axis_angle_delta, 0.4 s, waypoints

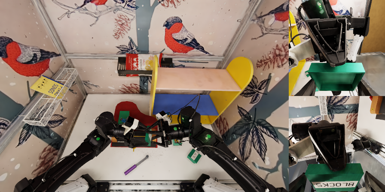R 168 -14 367, -8 97 -22, -5 -22 -97, 94. L 170 0 363, -17 -99 -1, -99 17 1, 63. Camera -50 21 875, 67 -1 -75, 0 -100 2

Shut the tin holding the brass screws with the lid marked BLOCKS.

right position: 0.0 0.0 0.1; rotation: 0.75 -0.65 0.15 0.3; gripper: 9.0
left position: 0.0 0.0 0.0; gripper: 2.3
